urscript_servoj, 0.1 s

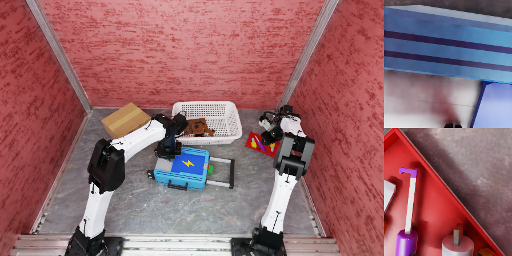R joints -19 137 115 -55 -10 -42, 495 -449 33, 26 7 -96, 40 -91 4, 40. L joints -37 125 110 -73 1 -37, 340 42 93, 1 -2 -100, -1 -100 2, 0. Camera -135 -45 882, 64 -1 -77, 1 -100 1
servoj([-0.3373, 2.3924, 1.9992, -0.9544, -0.1687, -0.7371]) # right
rq_move(143) # right
servoj([-0.6419, 2.1900, 1.9232, -1.2784, 0.0112, -0.6388]) # left
rq_move(255) # left

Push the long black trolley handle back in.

servoj([-0.3348, 2.3659, 2.0175, -1.0230, -0.1666, -0.7297]) # right
rq_move(142) # right
servoj([-0.6326, 2.2231, 1.8758, -1.2860, 0.0044, -0.6297]) # left
